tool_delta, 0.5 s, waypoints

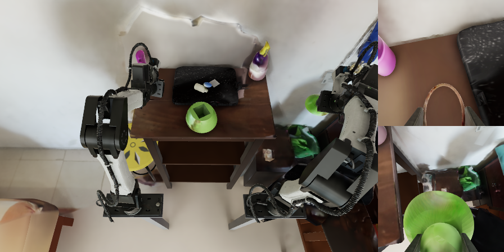R 458 671 437, 10 84 53, 98 0 -19, 39. L -150 777 616, 22 65 73, 96 -2 -27, 43. Camera 844, -2 89 47, 100 2 0

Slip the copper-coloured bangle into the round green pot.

R500500500500498500461 L540563427504470501496
